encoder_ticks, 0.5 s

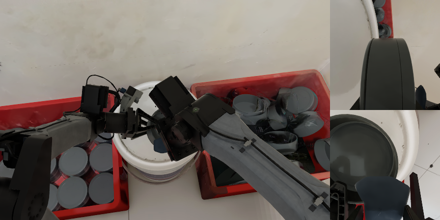R joints 37 90 73 -59 -5 101, 254 -18 133, 14 21 -97, -88 -42 -22, 47. L joints -8 106 49 -4 68 -27, 319 25 86, 4 -95 -32, -7 -32 94, 43. Camera 60 -4 718, 44 0 -90, -1 -100 0
2472,3073,2878,1377,1990,3201,47,1951,3251,2611,2005,2827,1744,43

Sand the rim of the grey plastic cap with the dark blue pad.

2458,3078,2898,1358,1986,3161,4,1962,3240,2600,1998,2830,1751,0
